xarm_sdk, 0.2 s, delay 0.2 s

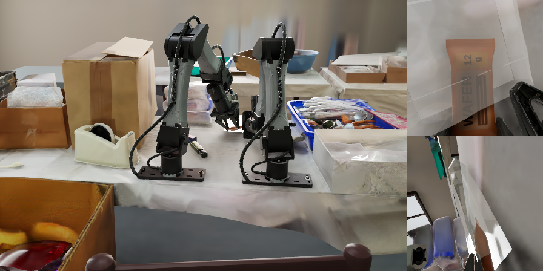R 373 -62 39, 90 28 -33, -35 3 -93, 1. L 360 -13 32, 20 -37 -91, -33 -90 30, 41. Camera -990 -52 517, 93 10 -36, 11 -99 0
right.set_servo_cartesian([372.6, -62.4, 38.6, -109.6, 7.1, -75.4])
right.set_gripper_position(10)
left.set_servo_cartesian([360.4, -12.5, 32.3, 161.9, -17.8, -14.6])
left.set_gripper_position(376)

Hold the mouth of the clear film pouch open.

right.set_servo_cartesian([372.1, -62.5, 37.2, -110.0, 7.2, -75.5])
right.set_gripper_position(0)
left.set_servo_cartesian([359.2, -21.4, 31.5, 159.0, -16.7, -14.5])
left.set_gripper_position(438)
